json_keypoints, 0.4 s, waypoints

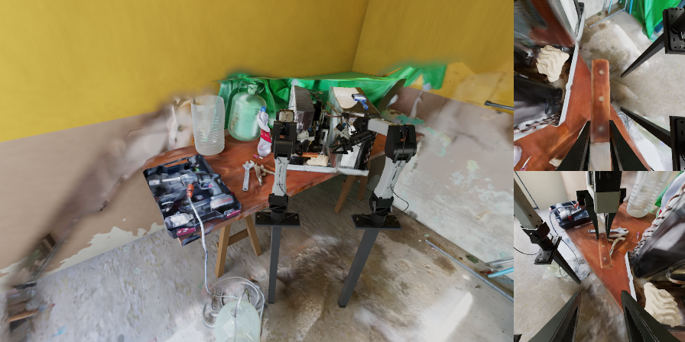R 294 -53 235, 1 87 -50, 100 -2 0, 55. L 301 109 204, 5 -54 -84, -100 -7 -2, 25. Camera -818 308 874, 82 2 -58, 3 -100 1
{"right": {"points": [292.0, -156.9, 295.6, 255.9, -52.5, 235.6, 331.1, -53.7, 235.3]}, "left": {"points": [294.8, 173.8, 304.3, 278.9, 107.2, 203.3, 323.5, 110.4, 204.0]}}

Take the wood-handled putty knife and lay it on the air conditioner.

{"right": {"points": [292.0, -156.9, 295.6, 255.6, -52.5, 235.6, 331.4, -53.7, 235.3]}, "left": {"points": [299.2, 154.4, 304.6, 286.8, 84.9, 207.1, 306.8, 84.7, 206.8]}}
